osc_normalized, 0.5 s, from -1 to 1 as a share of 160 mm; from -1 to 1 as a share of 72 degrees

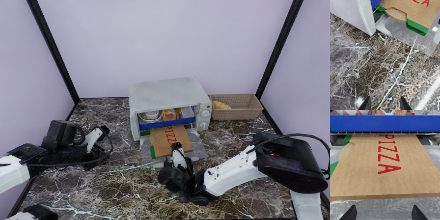R 250 -16 56, 93 13 -35, 14 -99 -2, 63. L 232 253 127, 50 -50 -71, -71 -70 0, 34. Camera -159 22 684, 75 0 -66, -2 -100 -2

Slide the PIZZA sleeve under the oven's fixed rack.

[0.203, 0.036, 0.017, -0.006, 0.005, 0.005, -0.32, 0.000, 0.000, 0.000, 0.000, 0.000, 0.000, 0.29]
